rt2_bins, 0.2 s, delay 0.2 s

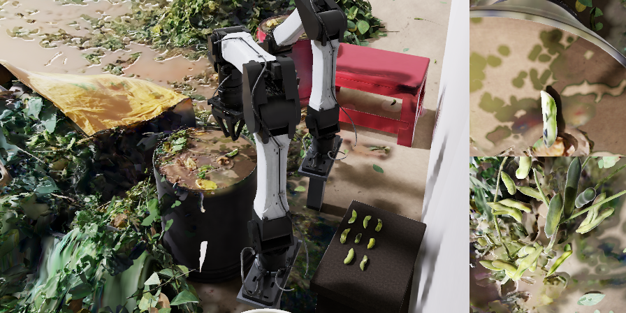R 194 -397 210, -3 3 -100, -95 30 4, 27. L 186 11 380, -1 2 -100, -92 39 2, 22. Camera -196 923 1048, 30 -74 -60, -93 -38 0

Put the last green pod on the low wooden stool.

0 128 128 128 128 128 128 181 127 129 118 129 129 128 195
